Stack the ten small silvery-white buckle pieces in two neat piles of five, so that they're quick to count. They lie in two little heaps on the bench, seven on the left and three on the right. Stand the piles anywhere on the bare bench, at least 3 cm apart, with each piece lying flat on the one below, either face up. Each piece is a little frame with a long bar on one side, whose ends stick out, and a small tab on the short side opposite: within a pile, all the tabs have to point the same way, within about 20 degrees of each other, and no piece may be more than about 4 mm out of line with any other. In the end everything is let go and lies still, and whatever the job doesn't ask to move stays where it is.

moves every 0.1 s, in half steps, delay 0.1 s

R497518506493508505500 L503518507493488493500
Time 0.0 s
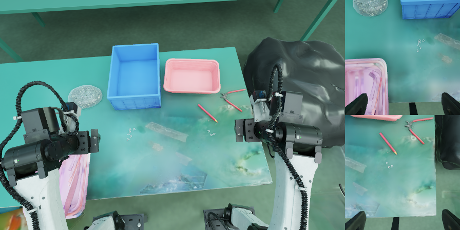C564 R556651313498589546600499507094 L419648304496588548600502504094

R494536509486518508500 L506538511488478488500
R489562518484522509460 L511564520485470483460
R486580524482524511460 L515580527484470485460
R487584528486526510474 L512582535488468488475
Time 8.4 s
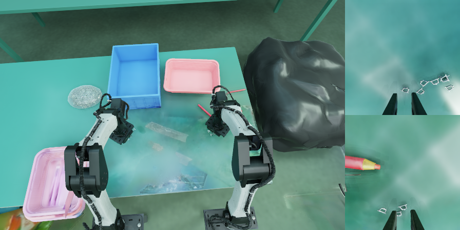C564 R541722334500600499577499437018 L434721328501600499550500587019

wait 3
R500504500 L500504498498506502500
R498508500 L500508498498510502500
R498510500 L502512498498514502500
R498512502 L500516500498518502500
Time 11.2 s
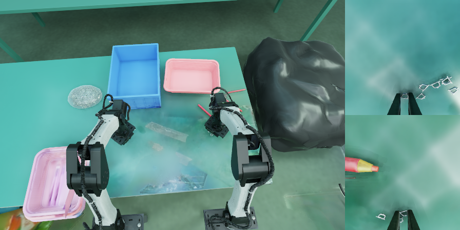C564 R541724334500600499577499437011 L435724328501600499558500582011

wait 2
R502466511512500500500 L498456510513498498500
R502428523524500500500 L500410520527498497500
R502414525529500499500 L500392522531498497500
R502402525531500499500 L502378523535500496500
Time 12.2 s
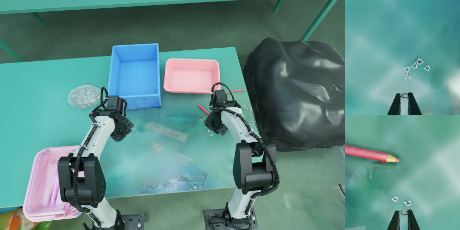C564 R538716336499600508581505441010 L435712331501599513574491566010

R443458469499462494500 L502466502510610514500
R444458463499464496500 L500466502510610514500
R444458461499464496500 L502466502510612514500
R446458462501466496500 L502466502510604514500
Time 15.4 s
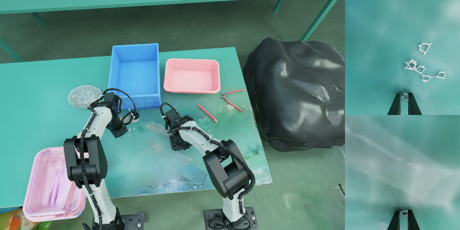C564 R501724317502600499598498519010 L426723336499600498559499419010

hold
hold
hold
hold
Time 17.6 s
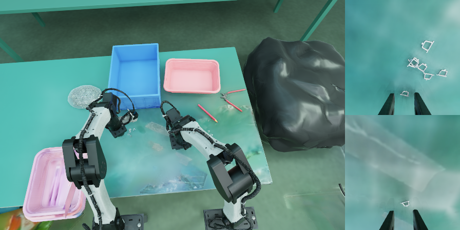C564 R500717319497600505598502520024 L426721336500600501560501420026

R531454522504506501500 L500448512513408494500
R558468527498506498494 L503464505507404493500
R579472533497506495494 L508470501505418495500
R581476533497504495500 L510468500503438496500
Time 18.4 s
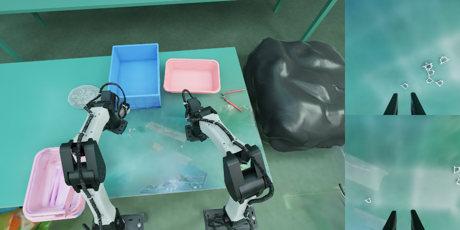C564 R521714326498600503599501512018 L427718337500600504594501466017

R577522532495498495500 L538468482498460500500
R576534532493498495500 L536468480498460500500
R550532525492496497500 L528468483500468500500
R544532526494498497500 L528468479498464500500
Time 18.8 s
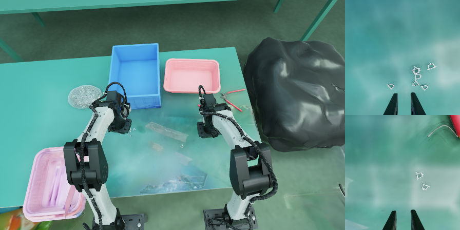C564 R533717329499600500600501510018 L432718336501600502598500482017

R539528529 L531470477498460500500
R535524531498500498500 L531470477498464500500
R526522527 L528482479496464501500
R512518524503502496500 L522490482498464502500
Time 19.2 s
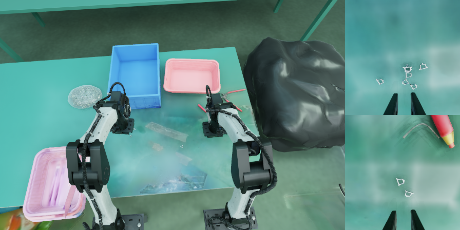C564 R537719330500600498600501509018 L435718335501600501600499496017

R504516521 L517496483498464502500
R504516521 L513498484498472502500
R505516517 L511496494500472502500
R506516513 L508498499502472502500
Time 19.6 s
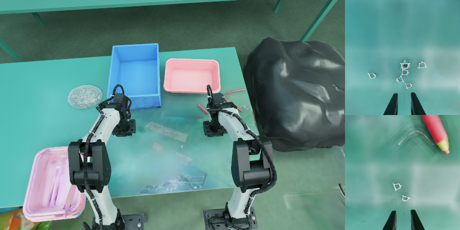C564 R538720331499600499600501509018 L437720332501600498599499511017

R504516513 L508502499502468502500
R504516511 L508504499502472502500
R504512511 L508506503504466503500
R504504511 L507508505504458503500
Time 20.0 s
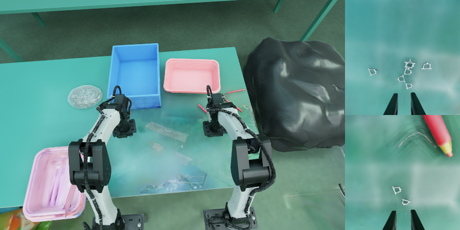C564 R538722331500600498600501509018 L437721331501600497597500524017

R502496511 L507506505504466503500
R503494509 L507502507504476503500
R503498505 L507502507504488503500
L507500505504494503500
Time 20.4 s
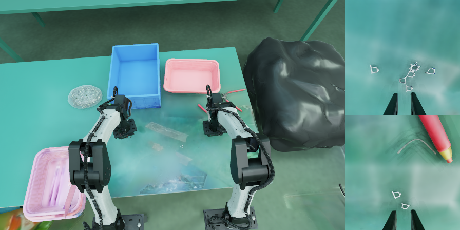C564 R538722332500600499600500509018 L437721331501600498593500538017

L507500505
L508500503
L506500503
hold
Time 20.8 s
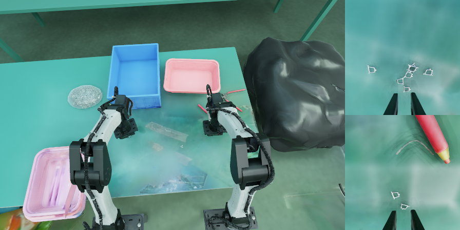C564 R538722333500600499600500509018 L438722332501600498592500539017

hold
L498498502
L498496502
hold
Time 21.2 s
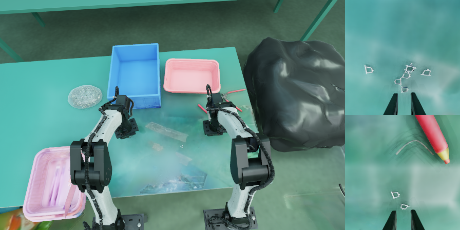C564 R538722333500600499600500509018 L438722332501600499592500540017

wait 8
R500502500 L500500500
R502506498 L502504500
R502510498 L502508500
R504512499498500502500 L504510501
R505514497 L502512500
R505514497 L502516500
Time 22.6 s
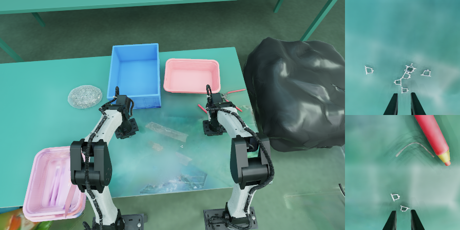C564 R538723333500600499600500509018 L438722332501600499592500540017

R502510498 L502516498
R500508498 L502516498
R500506498 L502514498
R501506496 L500512500
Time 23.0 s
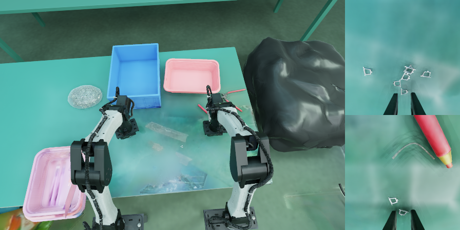C564 R538724333501600499600500509018 L438723332501600500592500539017

R501506494 L500512500
R501506494 L500512498
R501506494 L500512498
R501506492 L500510498
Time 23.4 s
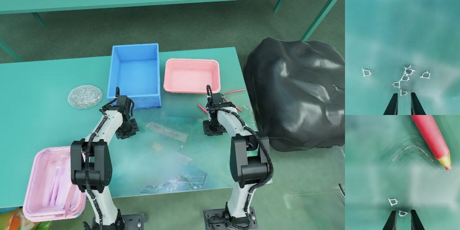C564 R538724333500600499600500509018 L439723332501600500592499539017

R499506492 L500508500
R499504492 L500508498
R499502494 L500506498
L500506498
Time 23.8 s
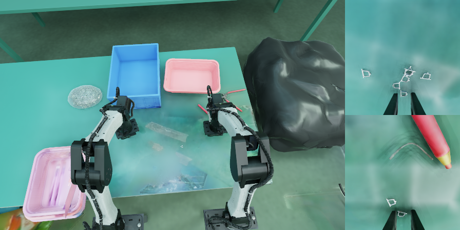C564 R539724333501600499600500508018 L439723332501600500592499539017

L500504498
hold
hold
hold
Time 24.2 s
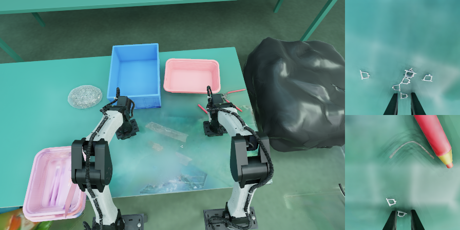C564 R539724333501600498600500509018 L438724332501600499592500540017

hold
R500500500500500500490 L500498500498500500491
R500500500500500500490 L500500500498500500491
hold
hold
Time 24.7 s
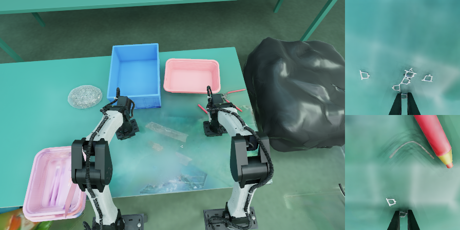C564 R539724333501600498600500509010 L439724332501600499592500540008

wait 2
R499478506508500499500 L501476504504500499500
R500458512514500501500 L502456511511500498500
R499442516518500499500 L501442514515500497500
R498428520524500500500 L503426517519500495500
R487420514520486500500 L495432517517502497500
R475420504513470498500 L487444516513502498500
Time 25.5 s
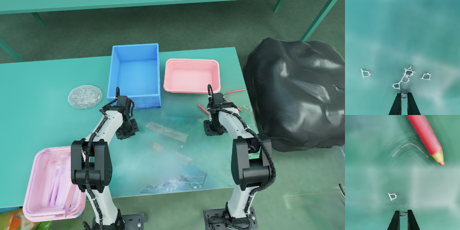C564 R539720334500600503600500509010 L439722333501600501592499540008

R450440487505460497500 L471456513504504499500
R425452474501454496500 L459460515502506498500
R435458478503462496500 L459462513500506498500
R435458476502464498500 L457476504496508499500
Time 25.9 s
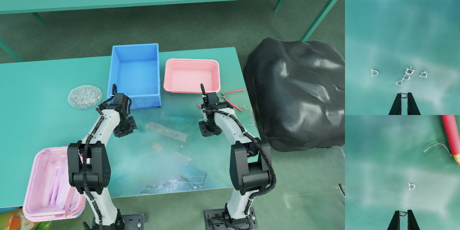C564 R531717331500600503596499527010 L436719335501600504592498540009

R436458474502464498500 L458488498492510499500
R443460476502470498500 L464492498490510498500
R432462473502466498500 L466500498490508498500
R428464473502464498500 L472504499492510499500
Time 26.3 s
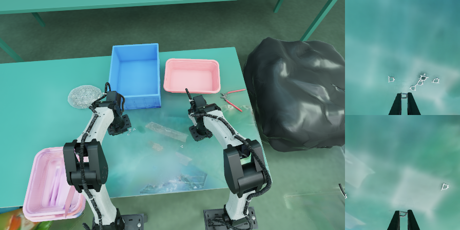C564 R522717327501600500590500543010 L430718336501600502592499538009

R439464479504470501500 L478504498492510499500
R440476481504470501500 L484502497494508499500
R450488485504474501500 L488496500498508500500
R454496486502474500500 L490492500498508500500
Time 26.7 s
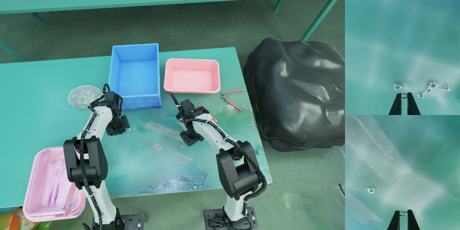C564 R513717322501600499582500557010 L428721336501600499593500536009

R455502488502476500500 L490492500500506500500
R469502494502484500500 L490492500
R474506497502482500500 L490492500
R476510500502482500500 L490492500
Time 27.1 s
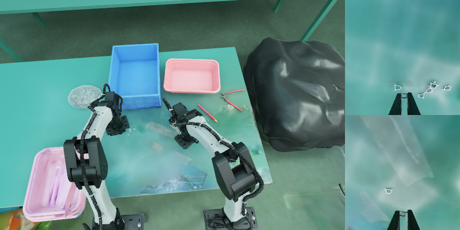C564 R507717320501600498576500565010 L428721336501600499594500535009

R474510497502480500500 L490492500
R474512497502480500500 L490492500
R476510498502480500500 L494492499
R478510498502484500500 L498492500
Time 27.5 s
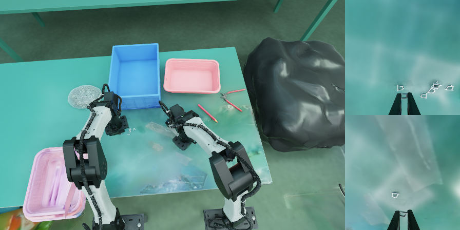C564 R505718319502600498570500572010 L427721336501600499594500534009

R484512499502474500500 L500492500
R488514500502462500500 L500492500
R490510500502468500500 L500494500
R492508501502478500500
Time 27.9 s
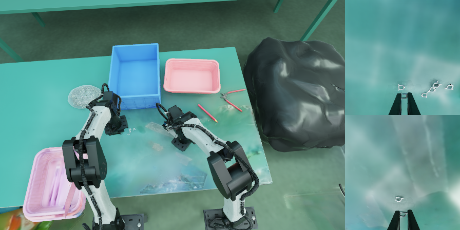C564 R504720319502600498561500579010 L427721336501600499594500533009

R490504500502488500500
R492504501502492500500
R492502501
R492502501
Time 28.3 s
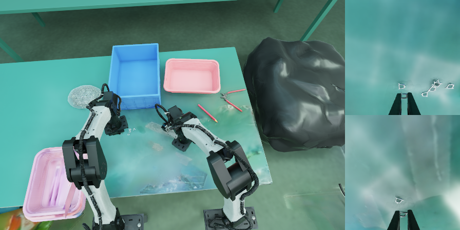C564 R504720319501600499556500583010 L427721336501600498594500533009

R492502501
R496502499
hold
hold
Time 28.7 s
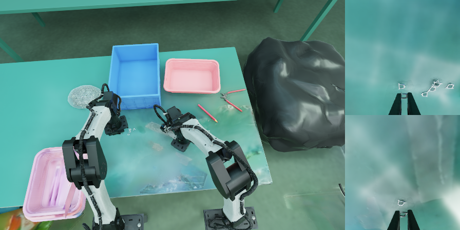C564 R503721319501600499555500584010 L427721336501600498594500533009

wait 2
R500502500500510500500 L500502500500502500500
R498506498500518500500 L498506500
R498510498500524500500 L496508499500504500500
R498512498500528500500 L496512499
R498512500500524500500 L496516499500506500500
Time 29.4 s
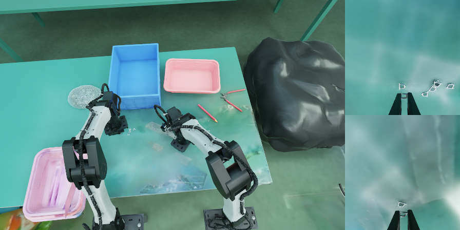C564 R503722318501600499559500581010 L426721336501600498594500533009

R498510500500520500500 L498518500
R498508500500514500500 L500518500
R498508500500510500500 L500520500
R498506500500508500500 L500520500
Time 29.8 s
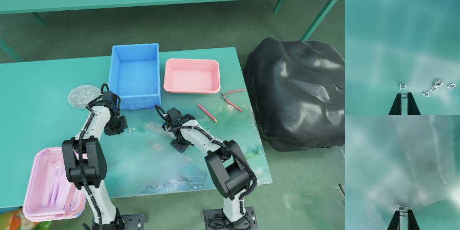C564 R503723318501600499564500577010 L426721336501600498595500532008

R498504500 L500520500
L500520500
L500520500
L500520498
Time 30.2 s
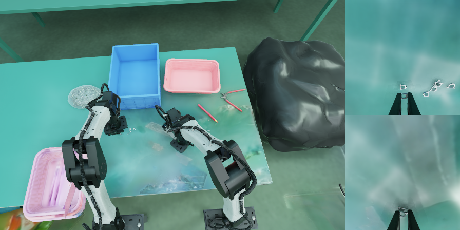C564 R502723318501600499565500576010 L426721336501600499595500531009

L500518498
L500514498
L500510500
L500508498
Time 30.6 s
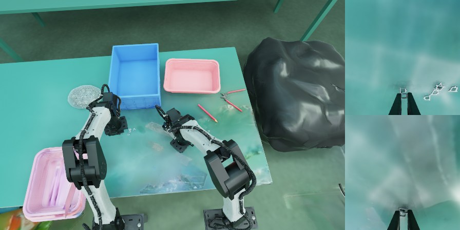C564 R502724318501600499567500574010 L426722336501600499595500531009

L501506496
L501504496
L500500498
hold
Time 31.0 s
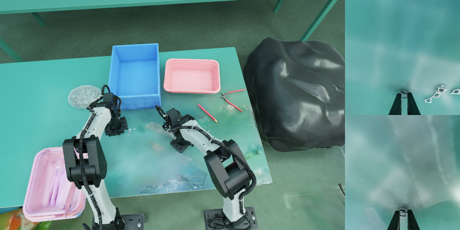C564 R502724318501600499567500574010 L426723336501600499595500531009

hold
R500500502500498500515 L500500500500500498518
R500500502500498500515 L500500500500500500517
R500500502500498500509 L500500500500500500510
hold
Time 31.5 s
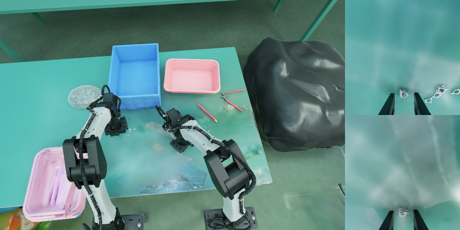C564 R502724318501600499567500574024 L426723336501600499595500531025

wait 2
R497476508508500503500 L499478506506500499500
R494454513515500507500 L500458510513500498500
R491440517519500509500 L500442512516500499500
R489426518522500512500 L501428516520500500500
R504424523519486509500 L511436516516486499500
R522430526511474504500 L522452514513472498500
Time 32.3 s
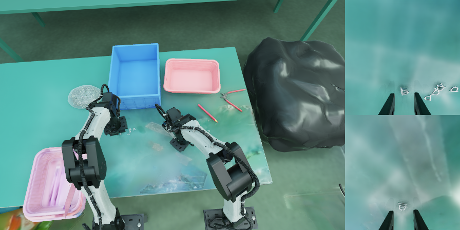C564 R502720319499600503566499575024 L426721336501600501595499531025

R550446536506466501493 L538464513507464497494
R574456542500464498493 L550466517505460497494
R581466535499468496500 L556466518503464496500
R582478531497466495500 L556474516500464498500
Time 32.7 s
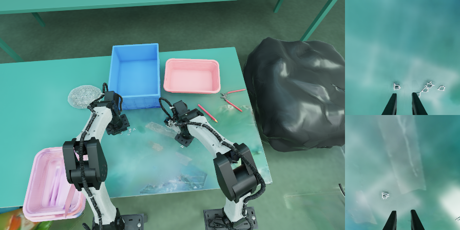C564 R508715325498600506556496583018 L429719338500600503590498543020

R578488528495462495500 L553488510494462497500
R578494528493464495500 L551500501490462498500
R578510528493466495500 L543504500490462498500
R571518523492466497500 L535502500492464499500
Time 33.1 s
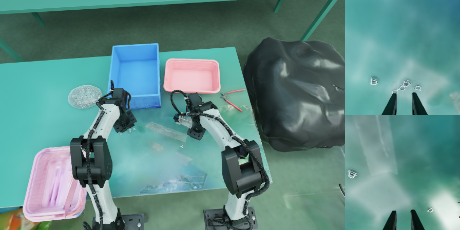C564 R520714332499600505544496590018 L436719340501600502583498556020

R560522517492468497500 L526498503494466499500
R549516519494472497500 L522496504496470499500
R534506516496480499500 L520492502496478499500
R528502515498480500500 L516490501496478499500
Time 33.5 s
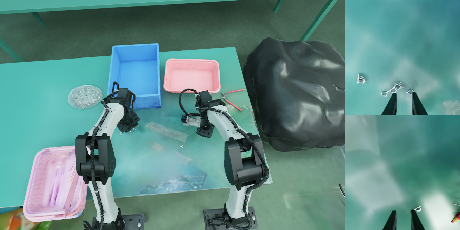C564 R529719335501600500530499595018 L439722341501600500574499568020

R528502513498482500500 L514490502498478500500
R528504511498482500500 L512490502498478500500
R526504511498484500500 L512490500498480500500
R525502511498484500500 L512490502498482500500
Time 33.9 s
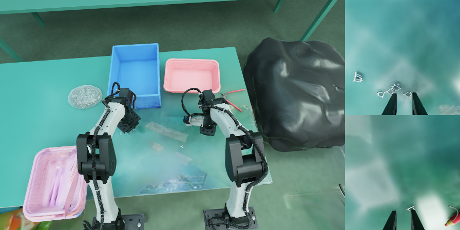C564 R532720336501600499523500597018 L439723341501600500568500573020

R522500512500486498500 L512490502498484500500
R518502511500478498500 L512488502498488500500
R515504509500468500500 L512486502498490500500
R513502508502474500500 L512486502498494500500
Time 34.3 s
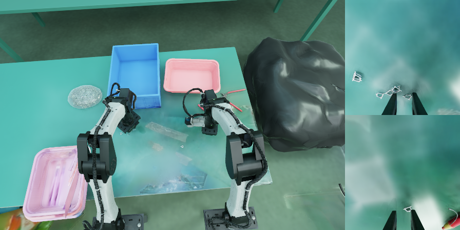C564 R534722337501600498512502599018 L439723341501600500564500577020

R511500508502484500500 L510486500
R511496508502492500500 L511486498
R509496506 L509488496
R509496506 L507492495
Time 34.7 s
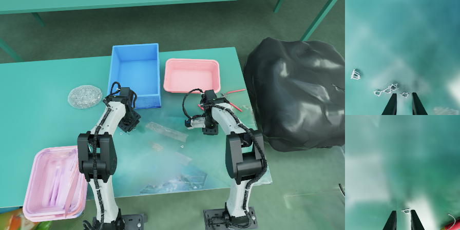C564 R534722337501600499505501600018 L440722342501600500563500578020

R509496506 L503496494
R509496506
R506496503
R502498500
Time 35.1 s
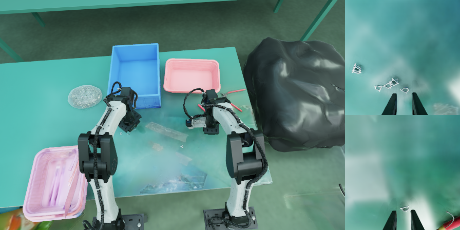C564 R535722338501600499505501600018 L441721341501600498562501578020

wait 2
R502502498 L502502502
R502506498 L504506501
R504510499 L504510501
R504512499 L506512501
R504514499 L506514501
R504514501 L504518501
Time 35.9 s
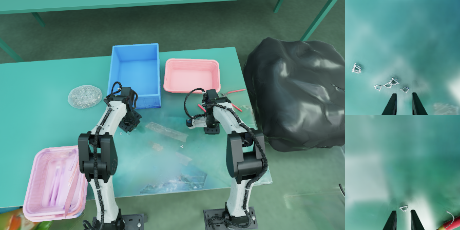C564 R535722338501600499504501600018 L441721341501600498562501578020

R502514498 L504518501
R503514496 L502520500
R503512496 L502520500
R501512494 L502520500
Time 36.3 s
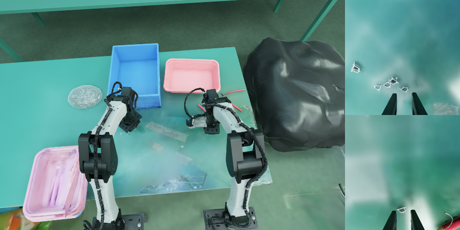C564 R535723339501600500504500600018 L441721341501600498562501578020

R501512494 L502520500
R501510492 L502520500
R503510492 L502518500
R501508492 L502512502
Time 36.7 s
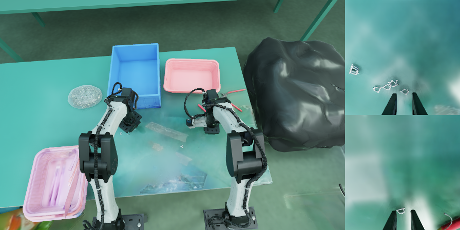C564 R535724339501600500504500600018 L441723341501600498562501578020

R501504496 L502504502
hold
hold
hold
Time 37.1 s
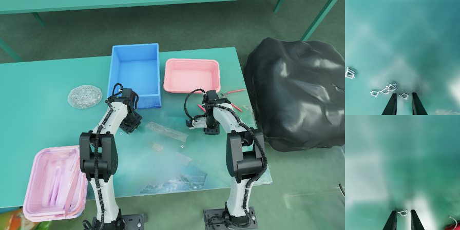C564 R536724338501600499505501600018 L441724341501600498562501578020

R500502498
hold
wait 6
R500500500500500500491 L500500498502500498490
R500500500500500500491 L500500498502500498490
